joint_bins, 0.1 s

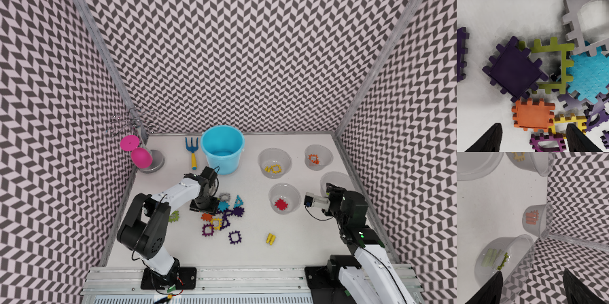R joints -2 37 21 -12 3 -89, 276 -318 156, 87 -7 -48, 48 -3 88, 63. L joints -25 94 56 -49 4 -10, 250 177 39, 0 -8 -100, -25 -96 8, 67. Camera -103 74 892, 63 1 -78, 0 -100 -1

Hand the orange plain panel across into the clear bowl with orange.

128 128 128 128 128 128 175 128 130 126 130 128 127 187
